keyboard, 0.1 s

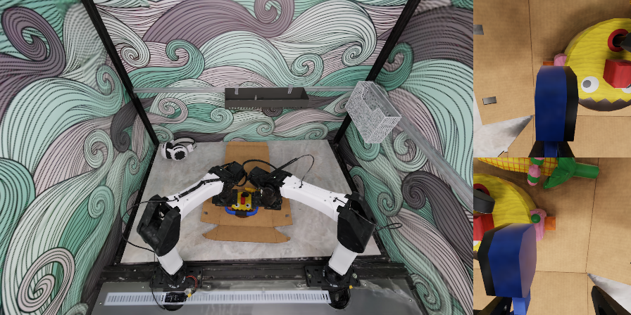R 109 780 379, -8 99 12, 100 9 -4, 73. L -54 778 391, -1 99 11, 100 2 -4, 10. Camera 890, -1 76 65, 100 1 0

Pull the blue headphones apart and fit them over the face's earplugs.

R> x4 L> x10
